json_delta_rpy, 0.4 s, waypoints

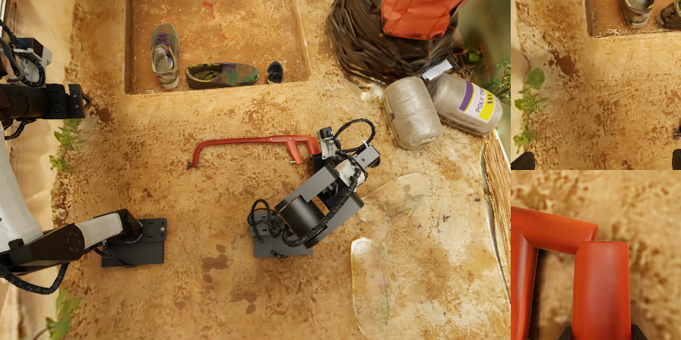R 213 -364 25, 57 19 -80, 22 -97 -7, 36. L 279 273 312, 48 -1 -88, -2 -100 0, 94. Camera -36 -118 853, 25 -4 -97, -6 -100 3

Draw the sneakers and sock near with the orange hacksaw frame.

{"right": {"position": {"x": -10.2, "y": -1.3, "z": -10.0}, "rotation": {"roll": 1.5, "pitch": 3.8, "yaw": -4.7}, "grip": 0.00}, "left": {"position": {"x": -0.1, "y": 0.0, "z": 0.1}}}
